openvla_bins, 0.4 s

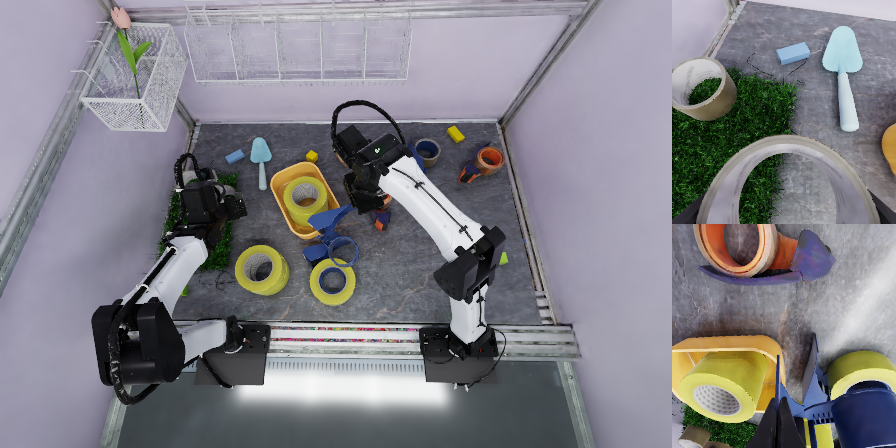R 56 -53 748, -10 29 95, 36 90 -24, 3. L -322 -67 835, -14 -40 91, 98 -22 5, 87. Camera 851, -3 -38 -93

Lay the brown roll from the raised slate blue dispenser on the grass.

128 128 128 128 128 128 0 104 126 156 124 121 109 129
